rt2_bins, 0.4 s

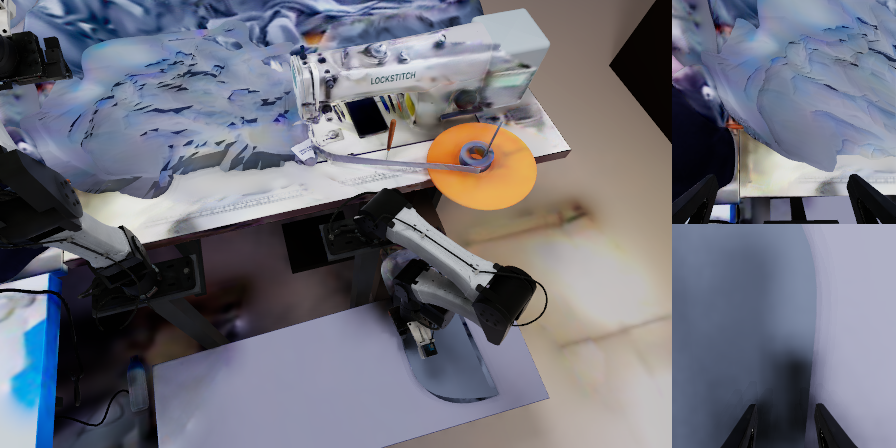R -175 -320 43, -31 -1 -95, -4 100 0, 42. L 277 286 643, 49 -1 -87, -1 -100 0, 95. Camera -378 -63 1145, 45 -12 -88, -25 -97 0

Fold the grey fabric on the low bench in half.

0 128 128 129 128 127 128 139 128 128 128 128 128 128 0
